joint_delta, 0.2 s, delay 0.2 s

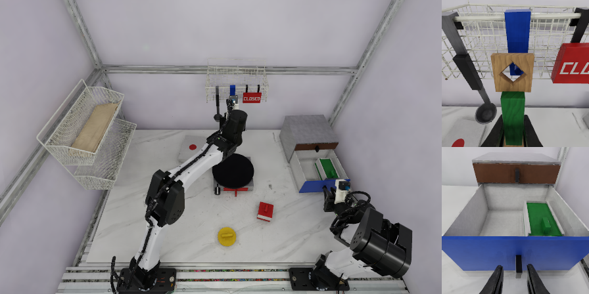R joints -39 86 11 53 -38 -16, 315 -417 90, 96 3 -28, 4 -100 4, 27. L joints -38 124 115 -5 -38 -9, 550 1 314, 98 0 -19, 0 -100 1, 17. Camera -126 54 890, 65 -1 -76, 0 -100 1

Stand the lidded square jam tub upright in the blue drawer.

R703181512042740590502 L500500503483510497483
